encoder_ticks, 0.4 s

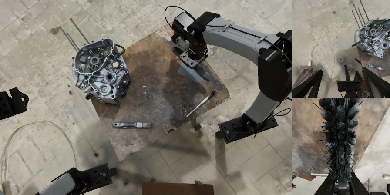R joints 22 102 73 -62 0 -1, 291 -220 74, -2 -1 -100, 40 -92 0, 28. L joints 12 78 97 -84 6 12, 277 382 299, 43 -1 -90, -2 -100 0, 92. Camera -3 -3 843, 28 1 -96, -31 -94 -10
2299,3209,2884,1338,2047,2033,28,2190,2935,3152,1092,2116,2188,92

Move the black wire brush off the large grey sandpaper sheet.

2303,3370,3097,1280,2051,1830,0,2190,2935,3152,1092,2116,2188,92
